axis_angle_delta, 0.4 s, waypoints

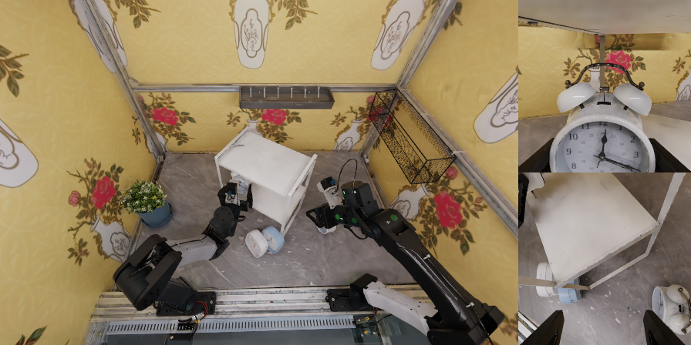R 234 -153 243, 53 47 -71, 46 -86 -22, 68. L 358 117 227, 98 -21 7, -21 -98 0, 78. Camera -130 61 894, 64 -2 -77, -2 -100 1

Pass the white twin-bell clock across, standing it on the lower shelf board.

right position: -0.3 -0.1 -0.6; rotation: -0.34 0.94 -0.02 1.3; gripper: 6.8
left position: 2.1 -0.9 -1.5; rotation: -0.34 0.05 -0.94 1.5; gripper: 3.7
